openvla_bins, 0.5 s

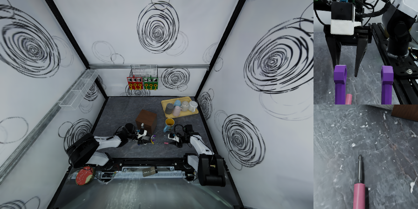R 120 310 810, -76 32 57, 13 -78 61, 39. L -48 263 732, 98 21 2, -15 75 -64, 40. Camera 892, 1 -64 -77

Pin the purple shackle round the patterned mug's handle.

128 128 128 128 128 128 103 128 128 128 128 128 128 76
